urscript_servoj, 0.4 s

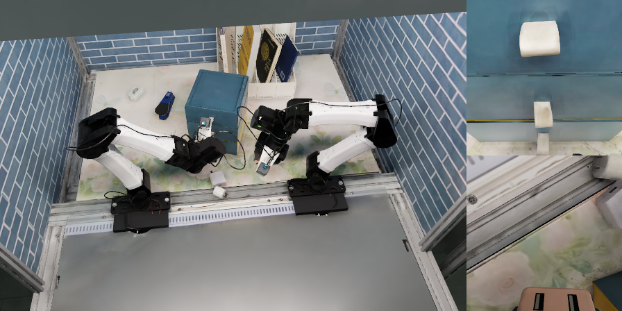R joints 76 54 47 -63 -1 -78, 45 -114 145, 6 33 -94, 43 84 32, 41. L joints -86 71 30 -12 -55 -46, 159 57 130, 85 -28 -45, -32 -95 -1, 38. Camera -696 67 1150, 61 -7 -79, -11 -99 0
servoj([1.3262, 0.9405, 0.8209, -1.0980, -0.0172, -1.3619]) # right
rq_move(145) # right
servoj([-1.4971, 1.2352, 0.5260, -0.2038, -0.9672, -0.8093]) # left
rq_move(152) # left

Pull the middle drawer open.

rq_move(176) # right
servoj([-1.5007, 1.2374, 0.5231, -0.1939, -0.9886, -0.8055]) # left
rq_move(156) # left
